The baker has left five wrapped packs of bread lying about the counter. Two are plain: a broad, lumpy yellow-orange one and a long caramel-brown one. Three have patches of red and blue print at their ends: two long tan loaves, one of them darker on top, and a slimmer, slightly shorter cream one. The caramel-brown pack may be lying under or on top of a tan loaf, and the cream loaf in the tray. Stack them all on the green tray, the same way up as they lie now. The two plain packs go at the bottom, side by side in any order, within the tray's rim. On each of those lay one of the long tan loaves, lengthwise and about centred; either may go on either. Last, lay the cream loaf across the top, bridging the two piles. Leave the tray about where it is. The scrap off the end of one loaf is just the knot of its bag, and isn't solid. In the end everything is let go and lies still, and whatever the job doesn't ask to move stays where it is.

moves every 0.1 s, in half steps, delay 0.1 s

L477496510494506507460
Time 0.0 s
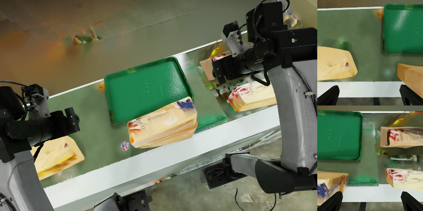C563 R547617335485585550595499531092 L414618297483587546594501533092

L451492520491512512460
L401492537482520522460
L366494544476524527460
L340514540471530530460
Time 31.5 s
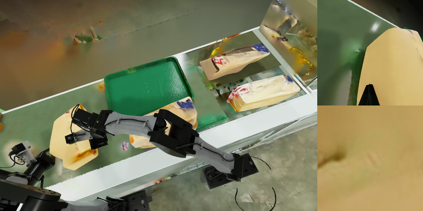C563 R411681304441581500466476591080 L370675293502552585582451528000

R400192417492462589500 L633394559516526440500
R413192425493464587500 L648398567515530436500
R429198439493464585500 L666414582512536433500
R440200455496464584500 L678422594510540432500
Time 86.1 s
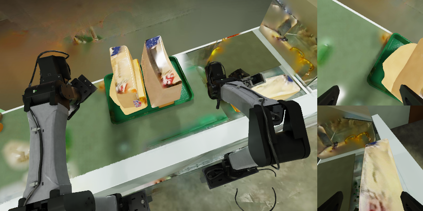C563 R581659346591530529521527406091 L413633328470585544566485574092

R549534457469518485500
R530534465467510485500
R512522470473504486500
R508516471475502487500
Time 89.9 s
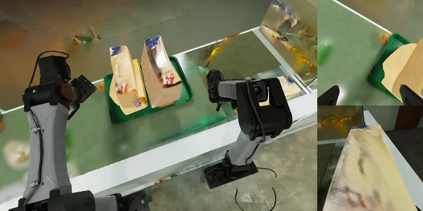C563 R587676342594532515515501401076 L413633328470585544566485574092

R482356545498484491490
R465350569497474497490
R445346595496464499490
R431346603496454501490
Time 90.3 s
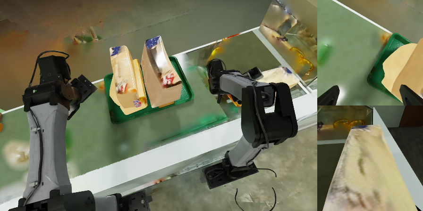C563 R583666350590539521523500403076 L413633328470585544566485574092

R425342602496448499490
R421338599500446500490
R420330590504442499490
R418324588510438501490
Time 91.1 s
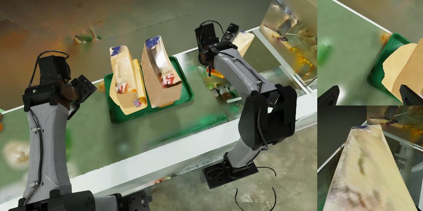C563 R556643376555558560577494436076 L413633328470585544566485574092

R408268548542414507490
R409262538545410508490
R410264519546404506490
R412268505548402507490
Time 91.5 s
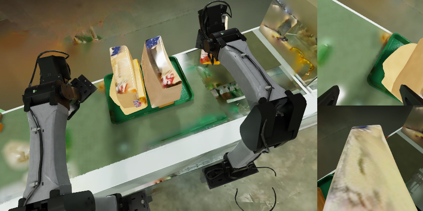C563 R540627384517561578598500479076 L413633328470585544566485574092

R418278490546400506490
R416284479548398507490
R414296466549394509490
R411316461547392509490
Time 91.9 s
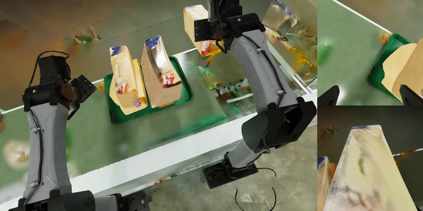C563 R534615383484560578599505516076 L413633328470585544566485574092

R407342452544390512490
R404366447542388513490
R403388438542388520490
R401398428541388524490
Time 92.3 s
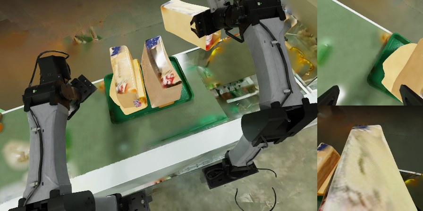C563 R525605378444555562578509563076 L413633328470585544566485574092

R395404422544390530490
R388404418546390537490
R385412413548392546490
R385420411546394552490
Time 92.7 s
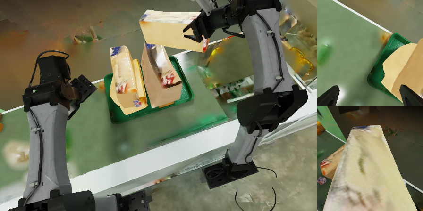C563 R516606374421548538548511587076 L413633328470585544566485574092

R378432409544398558490
R374436408541402563490
R380450416535416561490
R392456425532428558490
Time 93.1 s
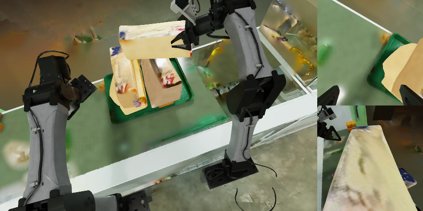C563 R499612370406535504507507599076 L413633328470585544566485574092

R421462441524450548490
R445464458517466538490
R472444467513478535490
R483430472513482535490
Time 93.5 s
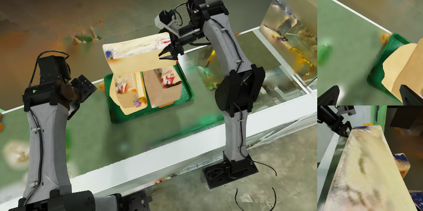C563 R487619366406530486486502599075 L413633328470585544566485574092

R488428476511484536490
R488424474509484536490
R488420474507486535490
R489416472507486535490
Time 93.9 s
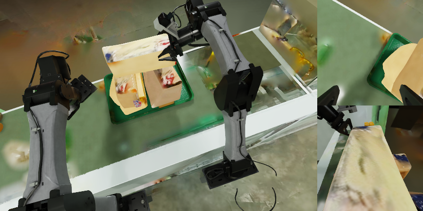C563 R487621366406530485484500599075 L413633328470585544566485574092

R490412468505486535490
R490412468507486535490
R490412468505486535490
R490414468505488535490
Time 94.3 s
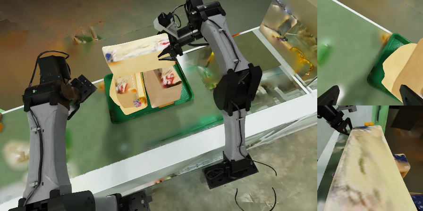C563 R487621367406530485484499599075 L413633328470585544566485574092

R490414468503488534490
R490414466503488534490
R490412466503488534490
R490412466503488534490
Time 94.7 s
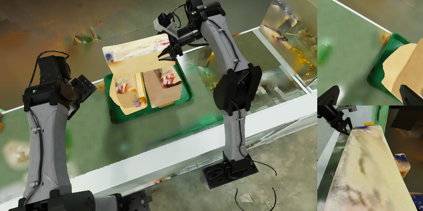C563 R487622367406530485484499599075 L413633328470585544566485574092

R490410466503488536490
R489406466502488538490
R487406465502488540490
R487402465504488540490
R487396463506486541490
R490386462509486542490
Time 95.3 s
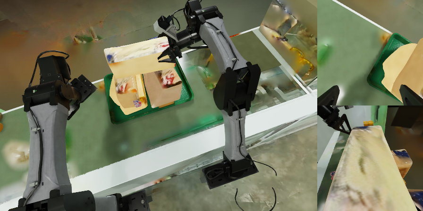C563 R486626368406530485486504599075 L413633328470585544566485574092

R490384460511486542490
R492390461511486542490
R493392457512486540490
R495394457511486536490
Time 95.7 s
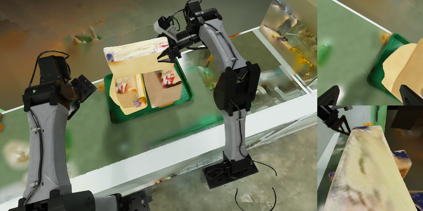C563 R485627369405527485486504599075 L413633328470585544566485574092

R495400457511486536490
R495402457510486534490
R495408457510486534490
R495412457508486533490
